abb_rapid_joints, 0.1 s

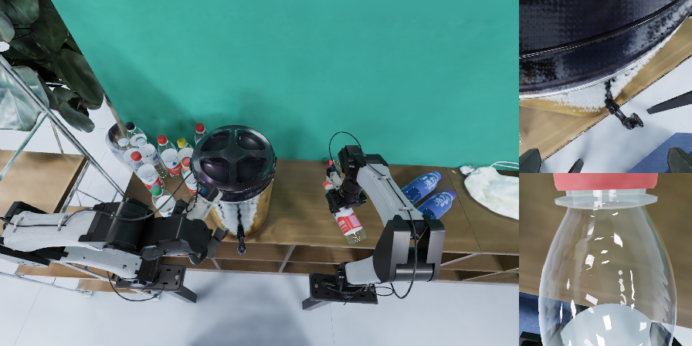R joints 4 84 63 -71 3 -16, 234 -301 400, -3 -5 -100, 35 -94 4, 62. L joints -90 62 76 -75 -33 -49, 91 89 573, 54 -40 -74, -55 -83 5, 92. Camera -130 -30 1155, 54 1 -84, 5 -100 2
T_ROB_R: MoveAbsJ [4.1,83.6,63.0,-70.9,2.7,-16.2], vmax, fine, tool0;
T_ROB_R: g_MoveTo 61.8;
T_ROB_L: MoveAbsJ [-90.2,61.7,75.7,-75.5,-32.8,-48.9], vmax, fine, tool0;
T_ROB_L: g_MoveTo 92.2;

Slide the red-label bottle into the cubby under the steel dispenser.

T_ROB_R: MoveAbsJ [8.2,81.6,59.9,-71.4,1.0,-0.8], vmax, fine, tool0;
T_ROB_R: g_MoveTo 59.3;
T_ROB_L: MoveAbsJ [-97.1,65.8,73.3,-69.4,-41.0,-53.6], vmax, fine, tool0;
